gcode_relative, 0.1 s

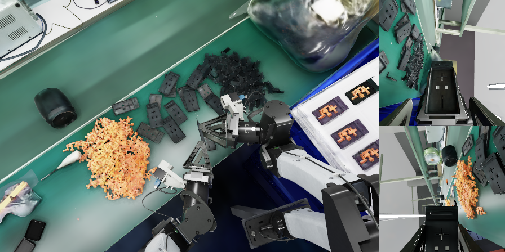R 305 -90 150, 40 91 -13, -14 -8 -99, 40. L 252 -66 156, 90 -43 -10, 14 8 99, 73. Camera 152 -2 779, 27 -8 -96, -31 -95 0

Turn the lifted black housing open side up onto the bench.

T1 G91 G1 X0.0 Y0.0 Z0.0 A0.0 B0.0 C0.0 S29.5
T2 G91 G1 X0.0 Y0.0 Z0.0 A0.0 B0.0 C0.0 S70.1
